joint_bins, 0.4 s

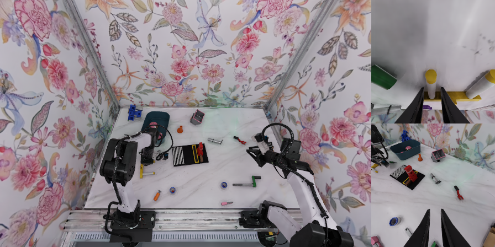R joints -14 55 40 -33 -41 -37, 272 -259 187, 65 51 -57, 62 -78 0, 20. L joints -10 106 61 -50 -14 73, 292 293 14, -3 27 -96, -99 -11 0, 32. Camera -124 71 882, 63 -1 -77, 0 -100 1

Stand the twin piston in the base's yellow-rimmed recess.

128 128 128 128 128 128 52 128 128 128 128 127 128 0
